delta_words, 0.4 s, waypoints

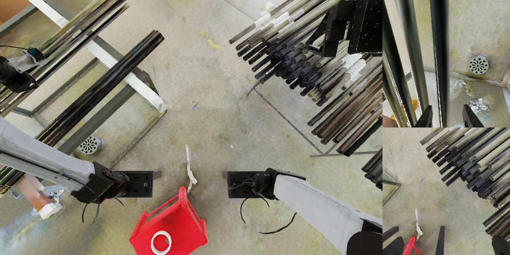R 261 238 210, -1 89 46, 100 1 0, 95. L -602 507 292, -27 94 21, 71 34 -61, 35. Camera 539, -1 97 23, 100 1 0

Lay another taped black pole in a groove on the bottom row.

R right 0 tipaway 0 L left 12 down 31 away 12 tipaway 1 ccw 1 tipleft 1 open 1
